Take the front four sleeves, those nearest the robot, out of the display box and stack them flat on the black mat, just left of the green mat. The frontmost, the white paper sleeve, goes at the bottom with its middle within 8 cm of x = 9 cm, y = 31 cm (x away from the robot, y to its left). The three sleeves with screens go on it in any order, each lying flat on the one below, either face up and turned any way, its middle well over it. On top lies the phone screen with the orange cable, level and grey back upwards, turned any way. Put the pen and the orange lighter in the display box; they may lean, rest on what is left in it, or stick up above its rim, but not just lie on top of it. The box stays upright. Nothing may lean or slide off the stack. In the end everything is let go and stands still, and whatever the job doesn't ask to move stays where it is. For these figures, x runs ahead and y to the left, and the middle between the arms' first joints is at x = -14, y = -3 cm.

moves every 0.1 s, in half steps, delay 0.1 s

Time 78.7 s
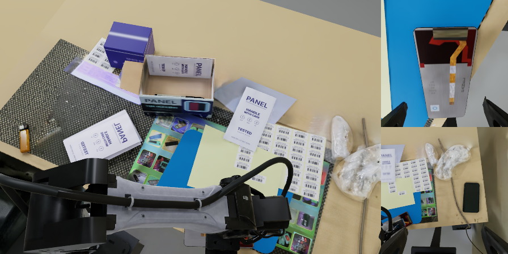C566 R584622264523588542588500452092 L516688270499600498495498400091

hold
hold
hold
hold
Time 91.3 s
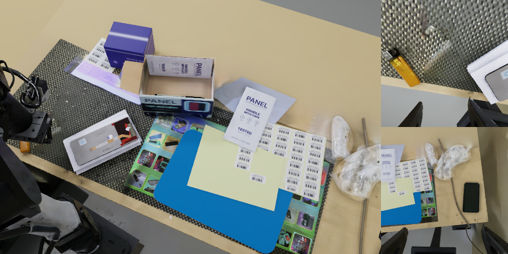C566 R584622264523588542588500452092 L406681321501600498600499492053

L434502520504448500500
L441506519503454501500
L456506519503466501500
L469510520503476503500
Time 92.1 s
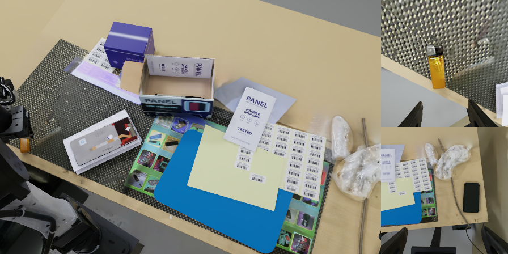C566 R584622264523588542588500452092 L395684323499600500598501520053

L493522505499492498500
L496526502499494498500
L499528498498494496500
L501524497496496495500
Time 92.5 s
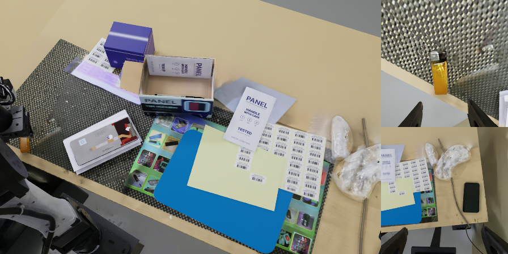C566 R584622264523588542588500452092 L394686324498600501598501521053

L500518500497496497500
L500514500
L500512500
L502512499
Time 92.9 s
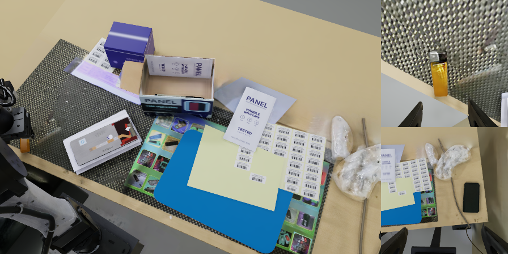C566 R584622264523588542588500452092 L394687324499600500598501522053

L500512500
L500510500
L500508500
hold
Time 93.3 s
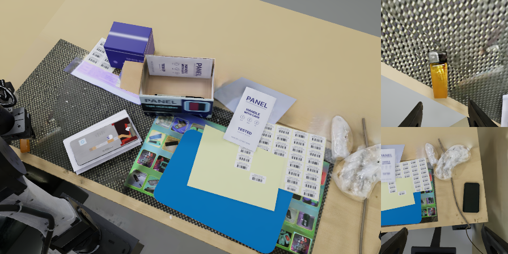C566 R584622264523588542588500452092 L394688324500600499597501523053

hold
hold
hold
L493512505
L490520507
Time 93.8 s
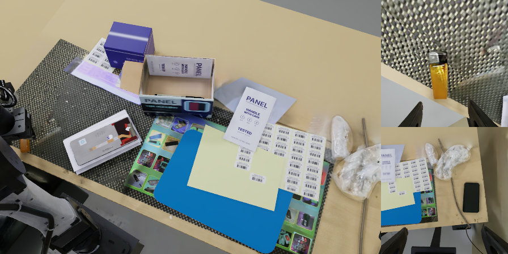C566 R584622264523588542588500452092 L394689324499600500597501523053

L491520504
L494518501
L494516502501502497500
L496518502
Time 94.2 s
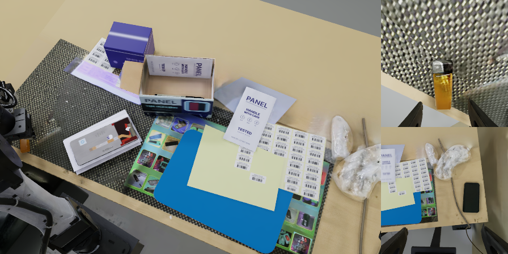C566 R584622264523588542588500452092 L392692325499600500597501524053

L498516501
L501516502
L503516501
L504514500
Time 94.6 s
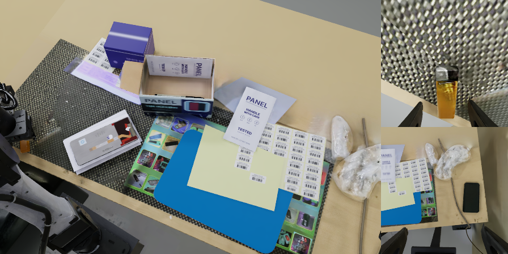C566 R584622264523588542588500452092 L391695325499600500597501525053

L504508500
L503502501
hold
hold
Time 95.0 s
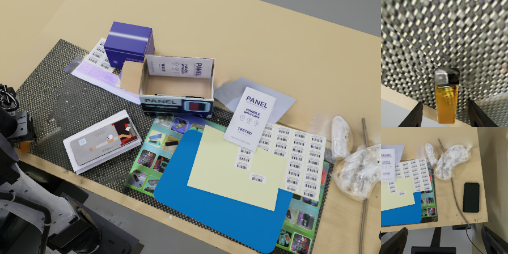C566 R584622264523588542588500452092 L392696325500600499597500525053

hold
hold
L503500501502502499460
L503500501500502500460
L502500499500500500478
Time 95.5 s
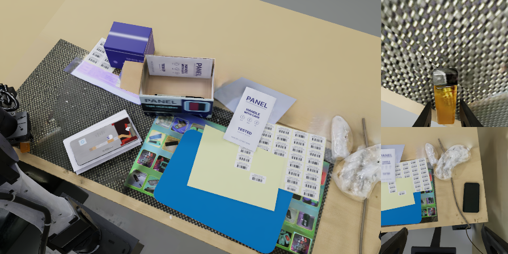C566 R584622264523588542588500452092 L392696325500600500597500523023

L500500500500500500488
L500500500500500500488
L500500500500500500488
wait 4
L500486500
L501472502
L508444509503508501490
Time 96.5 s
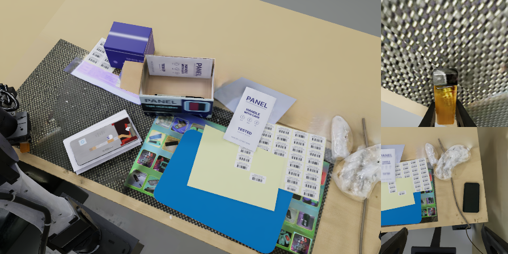C566 R584622264523588542588500452092 L392696325501600500597499523022

L516418517505516502490
L523404538512530508490
L534402553520542511490
L547412554518550507490
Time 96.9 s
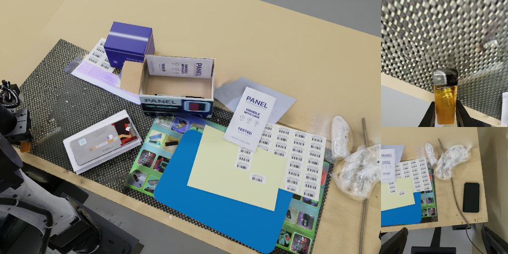C566 R584622264523588542588500452092 L397689324504600497599497515023

L554416549516552506490
L557418550516554506490
L558416549518554505490
L558414549518554505490
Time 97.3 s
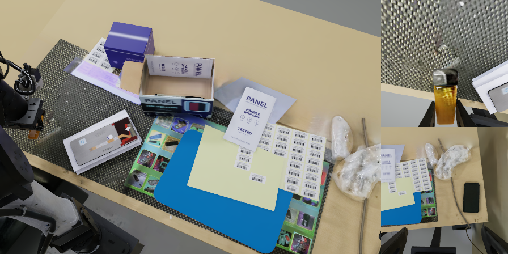C566 R584622264523588542588500452092 L407679329504600499599496488023

L558416549517552504490
L563420549517552504490
L568426547517552504490
L548442536516538502490
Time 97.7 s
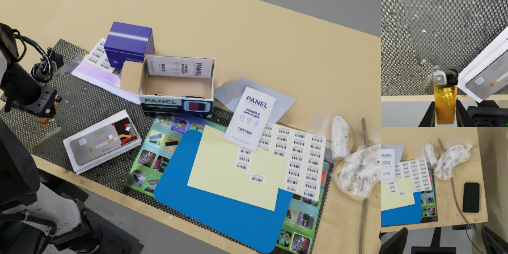C566 R584622264523588542588500452092 L417671335504600500592496461023

L553452536516534502490
L564460537513536501490
L561462535513534501490
L564466537513534499490
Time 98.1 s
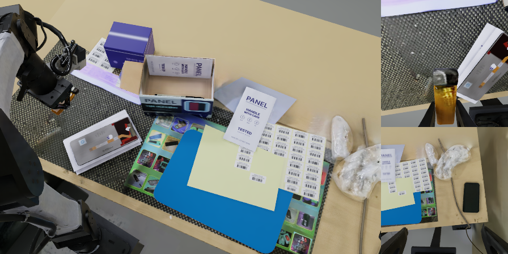C566 R584622264523588542588500452092 L428667340505600503581497442023

L571472539510536498490
L569476538508534499490
L572482536506534498490
L575484537506536498490
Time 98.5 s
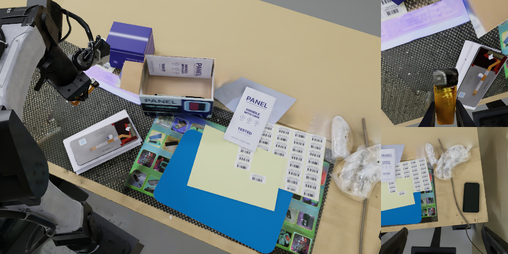C566 R584622264523588542588500452092 L438666344507600504570498428023

L571482537507534497490
L572482536507534495490
L578482538507536495490
L572482536505534496490
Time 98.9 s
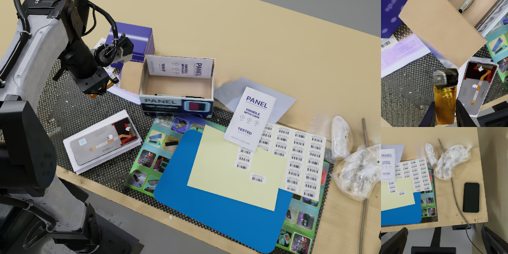C566 R584622264523588542588500452092 L448666348509600504557498418023

L576484534505536496490
L580482537507538495490
L573482533507534495490
L577482532507536495490
